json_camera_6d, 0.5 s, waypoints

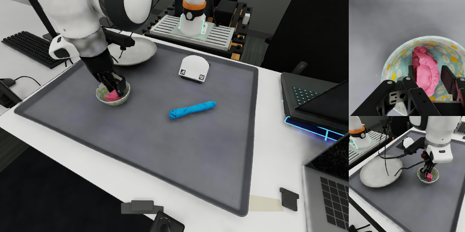R -214 -90 508, 2 53 85, 86 42 -28, 44. Camera 416, 2 -56 -83
{"arm": {"position": [-0.214, -0.090, 0.508], "rotation": [0.502, -0.740, 0.447, 0.864, 0.419, -0.278], "gripper": 0.044}}

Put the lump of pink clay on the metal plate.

{"arm": {"position": [-0.219, -0.085, 0.511], "rotation": [0.504, -0.739, 0.447, 0.864, 0.427, -0.268], "gripper": 0.008}}
